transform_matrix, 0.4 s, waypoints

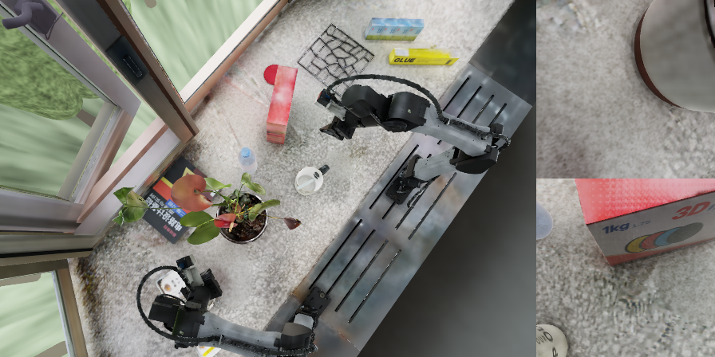R 348 -187 293, 56 16 -81, 24 -97 -2, 65. L 345 382 187, 29 -44 -85, -48 -83 27, 2. Camera 273 191 1168, 11 -15 -98, -78 -63 0
right matrix: 0.791 0.238 0.563 0.348 0.179 -0.971 0.159 -0.187 0.585 -0.025 -0.811 0.293; gripper: 0.065
left matrix: 0.830 -0.478 0.288 0.345 -0.326 -0.834 -0.445 0.382 0.453 0.275 -0.848 0.187; gripper: 0.002

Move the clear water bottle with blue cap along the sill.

right matrix: 0.669 0.380 0.639 0.415 0.267 -0.925 0.271 -0.059 0.694 -0.010 -0.720 0.281; gripper: 0.066
left matrix: 0.558 -0.825 0.090 0.410 -0.510 -0.426 -0.747 0.332 0.655 0.370 -0.659 0.103
